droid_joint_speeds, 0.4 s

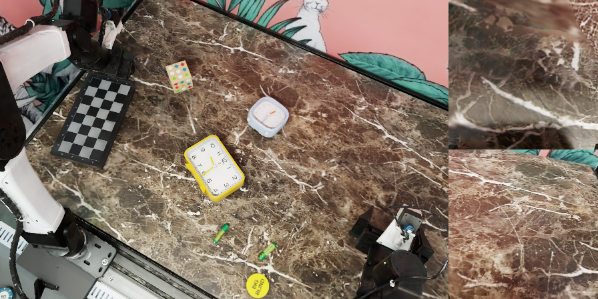R joints 5 88 17 46 12 -7, 368 -300 82, 91 -12 -41, -4 -98 20, 96. L joints 23 114 79 -33 3 9, 419 466 59, 36 9 -93, 23 -97 -1, 90. Camera 134 -11 753, 29 15 -94, 47 -88 0

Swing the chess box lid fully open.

[0.00, 0.00, 0.00, 0.00, 0.00, 0.00, 0.00, 0.00, -0.01, 0.02, -0.03, -0.01, 0.01, 0.07]
